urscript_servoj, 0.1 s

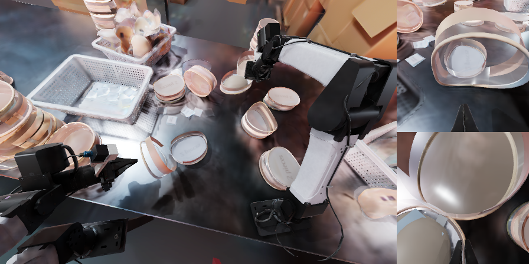R joints 1 127 111 -43 13 11, 556 -339 131, 51 -21 -83, -27 -96 8, 5. L joints 3 55 12 -7 60 44, 198 172 105, 37 -85 -38, -92 -40 1, 0. Camera 59 10 530, 47 -12 -87, -12 -99 7
servoj([0.0155, 2.2128, 1.9430, -0.7525, 0.2243, 0.1995]) # right
rq_move(242) # right
servoj([0.0448, 0.9534, 0.2125, -0.1145, 1.0434, 0.7599]) # left
rq_move(255) # left

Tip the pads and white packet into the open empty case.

servoj([0.0371, 2.1090, 1.9159, -0.7266, 0.0931, 0.0567]) # right
rq_move(255) # right
